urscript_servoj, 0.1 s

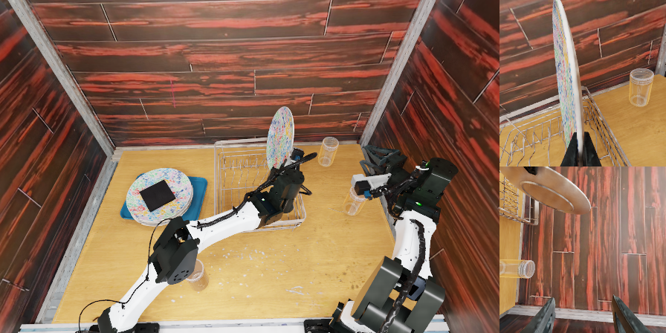R joints -36 79 59 9 -66 -100, 383 -396 335, 86 50 -8, 7 5 100, 56. L joints -58 141 123 3 -47 4, 454 -186 231, 97 -17 -17, -20 -94 -26, 5. Camera -110 -69 898, 64 0 -77, -2 -100 -2
servoj([-0.6363, 1.3827, 1.0365, 0.1585, -1.1514, -1.7431]) # right
rq_move(102) # right
servoj([-1.0194, 2.4548, 2.1520, 0.0553, -0.8281, 0.0747]) # left
rq_move(240) # left

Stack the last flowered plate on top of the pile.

rq_move(99) # right
servoj([-1.0341, 2.4405, 2.1650, 0.3495, -0.8234, 0.2916]) # left
rq_move(255) # left
